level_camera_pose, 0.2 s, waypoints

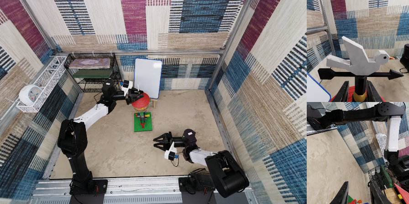R 6 725 288, -100 0 -3, -1 -90 44, 30. L -77 593 535, 100 0 8, 8 9 -99, 28. Camera 902, -1 78 62, 100 1 0
R502681322400500497499410544030 L481648384600500508508509401028

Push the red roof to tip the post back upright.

R502681322400500497499410545030 L479648387600500508508504400028
